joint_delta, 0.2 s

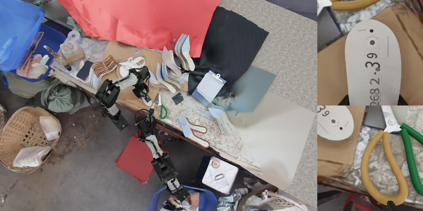R joints 76 116 70 -11 27 34, 185 131 38, 55 37 -75, 56 -83 1, 34. L joints 8 95 54 -55 20 105, 248 287 40, -5 -35 -93, -99 11 2, 45. Camera 75 -70 1344, 15 17 -97, 74 -67 0

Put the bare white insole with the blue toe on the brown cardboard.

R505507528489533515499 L510488503486477525455
